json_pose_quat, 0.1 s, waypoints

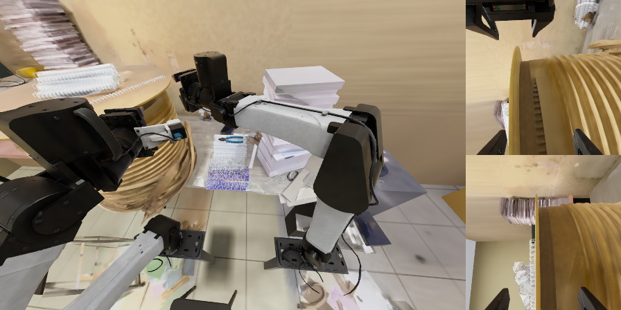R 378 212 397, 61 79 -4, -3 -3 -100, 60. L 211 254 377, 97 22 -14, -15 1 -99, 61. Camera -66 -4 566, 66 8 -74, 7 -100 -3
{"right": {"position": [0.378, 0.212, 0.397], "rotation": [0.658, -0.682, 0.232, -0.221], "gripper": 0.060}, "left": {"position": [0.211, 0.254, 0.377], "rotation": [0.519, -0.582, 0.483, -0.398], "gripper": 0.061}}

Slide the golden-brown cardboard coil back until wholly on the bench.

{"right": {"position": [0.378, 0.215, 0.410], "rotation": [0.668, -0.670, 0.229, -0.229]}, "left": {"position": [0.206, 0.257, 0.406], "rotation": [0.549, -0.558, 0.449, -0.431], "gripper": 0.060}}
